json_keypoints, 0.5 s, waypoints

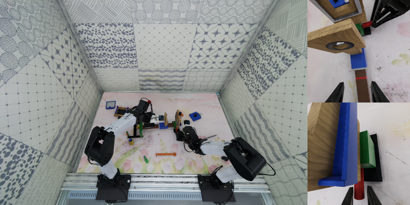R 308 -111 41, 67 34 -65, 7 -91 -41, 20. L 343 55 130, 21 -60 -77, -96 4 -28, 42. Camera -95 65 906, 62 1 -78, 1 -100 0
{"right": {"points": [227.5, -152.4, 119.5, 307.0, -92.9, 49.2, 309.9, -129.1, 33.1]}, "left": {"points": [318.2, 127.0, 222.7, 313.0, 55.7, 121.4, 372.7, 53.5, 139.0]}}

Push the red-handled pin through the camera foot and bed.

{"right": {"points": [205.0, -153.1, 120.4, 285.2, -94.5, 50.3, 288.0, -130.0, 34.6]}, "left": {"points": [318.4, 127.1, 222.5, 313.3, 55.8, 121.2, 372.7, 53.6, 138.7]}}
